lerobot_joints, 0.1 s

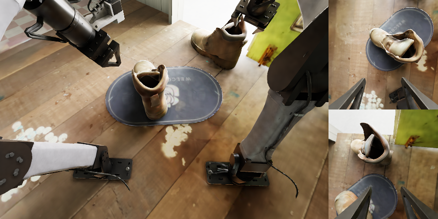R joints -1 108 122 -76 8 32, 441 -261 259, 44 -15 -88, -54 -83 -14, 63. L joints -7 73 92 -84 7 29, 257 179 280, 40 -16 -90, -58 -81 -11, 77. Camera -81 -4 546, 52 5 -85, 4 -100 -3
{"right_j1.pos": -1.3, "right_j2.pos": 108.4, "right_j3.pos": 121.6, "right_j4.pos": -75.6, "right_j5.pos": 8.3, "right_j6.pos": 31.6, "right_grip.pos": 69, "left_j1.pos": -6.9, "left_j2.pos": 73.2, "left_j3.pos": 92.2, "left_j4.pos": -83.6, "left_j5.pos": 7.4, "left_j6.pos": 28.5, "left_grip.pos": 84}

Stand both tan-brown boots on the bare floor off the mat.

{"right_j1.pos": -3.6, "right_j2.pos": 117.7, "right_j3.pos": 132.1, "right_j4.pos": -77.0, "right_j5.pos": 8.8, "right_j6.pos": 38.1, "right_grip.pos": 63, "left_j1.pos": -12.0, "left_j2.pos": 72.1, "left_j3.pos": 91.1, "left_j4.pos": -83.6, "left_j5.pos": 8.9, "left_j6.pos": 33.7, "left_grip.pos": 75}
